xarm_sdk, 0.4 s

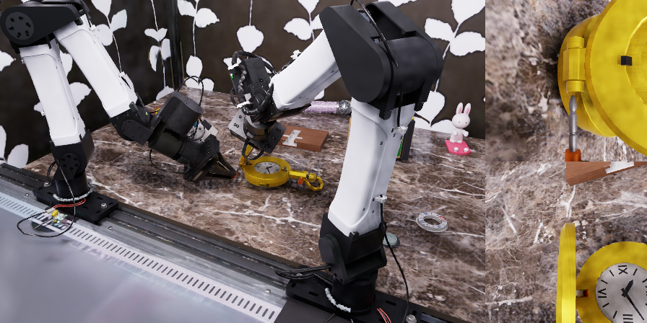R 253 -1 121, 66 43 -62, 15 -88 -45, 10. L 213 44 40, 59 -53 -61, 13 -68 72, 9. Camera -500 -400 527, 76 44 -48, 49 -87 -1
right.set_servo_cartesian([252.6, -0.6, 121.4, -143.9, -40.2, -15.8])
right.set_gripper_position(95)
left.set_servo_cartesian([212.7, 43.9, 40.1, 130.4, -19.3, 32.1])
left.set_gripper_position(82)

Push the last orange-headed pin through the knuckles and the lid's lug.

right.set_servo_cartesian([252.9, -0.9, 121.6, -143.9, -40.3, -15.8])
right.set_gripper_position(0)
left.set_servo_cartesian([218.1, 44.0, 40.1, 130.3, -19.3, 32.5])
left.set_gripper_position(0)
